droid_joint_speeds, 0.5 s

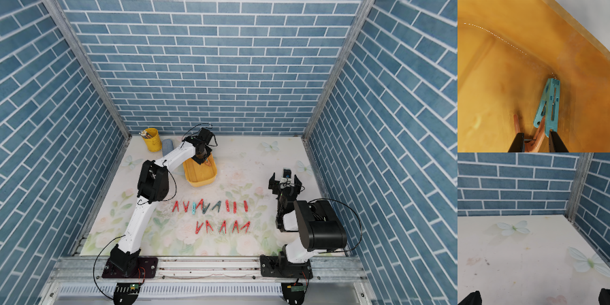R joints 1 89 10 71 13 -4, 359 -341 128, 97 -22 -13, -20 -97 11, 92. L joints -28 145 130 -50 -12 -78, 534 64 50, 45 -1 -89, 70 -61 36, 21. Camera -127 -67 879, 64 -1 -77, 0 -100 1

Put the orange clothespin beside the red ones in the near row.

[0.00, 0.00, 0.00, 0.00, 0.00, 0.00, 0.00, 0.00, 0.00, -0.03, 0.03, 0.00, 0.00, 0.76]
